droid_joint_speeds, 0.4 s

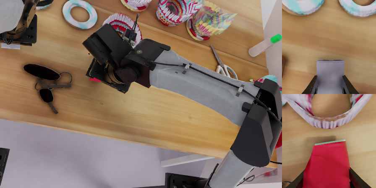R joints 58 118 85 -47 19 68, 271 19 39, 36 -3 -93, -19 -98 -4, 63. L joints -12 88 49 -35 -6 -23, 303 267 43, 29 5 -96, 22 -98 1, 40. Camera -62 200 710, 38 -37 -85, 8 -90 42

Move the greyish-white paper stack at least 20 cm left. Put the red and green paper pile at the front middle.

[0.00, 0.04, -0.01, 0.03, 0.01, 0.01, 0.35, 0.01, 0.03, -0.03, 0.07, 0.01, 0.00, 0.60]
